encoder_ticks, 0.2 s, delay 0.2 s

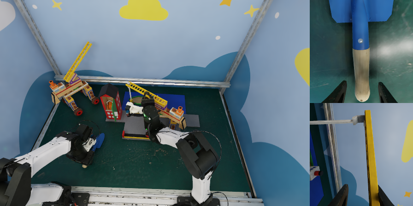R joints 39 108 61 46 29 -91, 469 -38 227, 99 15 0, 0 2 100, 39. L joints -15 76 38 -52 0 0, 181 259 24, 0 0 -100, -25 -97 0, 49. Camera -115 -76 901, 62 -1 -78, 3 -100 3
2495,3272,2744,2574,2383,1016,39,1877,2912,2481,1456,2049,2049,49

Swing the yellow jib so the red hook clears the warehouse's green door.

2536,3132,2587,2621,2406,1016,40,1888,2837,2591,1317,2074,2007,50
